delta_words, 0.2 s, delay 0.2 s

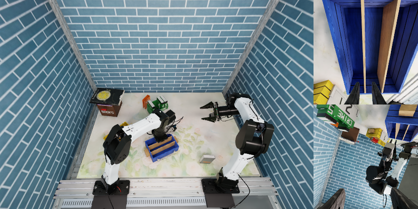R 279 641 474, -93 35 11, 2 34 -94, 63. L 18 788 375, -2 100 -2, 43 -1 -90, 19. Camera 895, 1 76 65, 100 -1 0

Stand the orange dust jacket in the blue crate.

R right 0 tipaway 0 open 1 L left 11 up 9 away 48 tipaway 4 ccw 6 tipright 6 open 1
